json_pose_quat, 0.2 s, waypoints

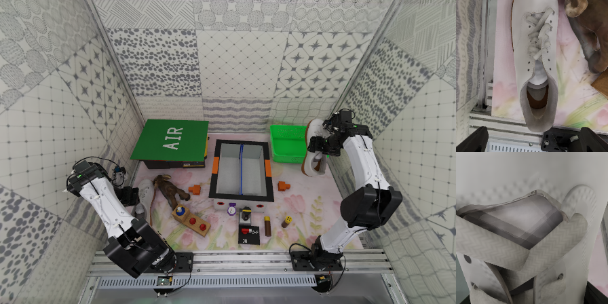R 405 -352 245, 44 0 -90, -16 -98 -8, 75. L 173 460 200, 18 2 -98, 14 -99 0, 85. Camera -132 80 886, 63 -2 -77, -1 -100 2
{"right": {"position": [0.405, -0.352, 0.245], "rotation": [0.019, -0.970, 0.089, -0.223], "gripper": 0.075}, "left": {"position": [0.173, 0.460, 0.200], "rotation": [0.005, -0.993, -0.072, -0.092], "gripper": 0.085}}

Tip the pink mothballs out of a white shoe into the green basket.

{"right": {"position": [0.356, -0.348, 0.210], "rotation": [0.020, -0.984, 0.103, -0.146], "gripper": 0.036}, "left": {"rotation": [0.008, -0.993, -0.078, -0.091]}}
